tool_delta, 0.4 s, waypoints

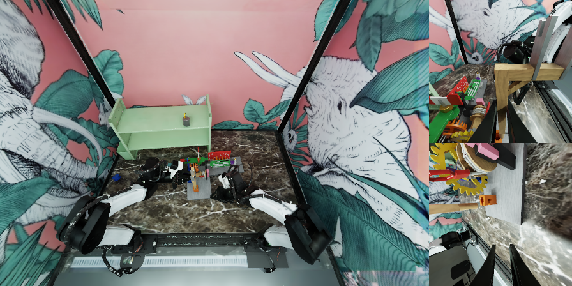R 15 817 305, -71 70 12, 70 71 3, 20. L -92 690 358, 99 10 10, 10 -2 -99, 14. Camera 891, 2 77 63, 100 -2 0

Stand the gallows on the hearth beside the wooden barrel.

R500500500500500500499 L505499500500502503486
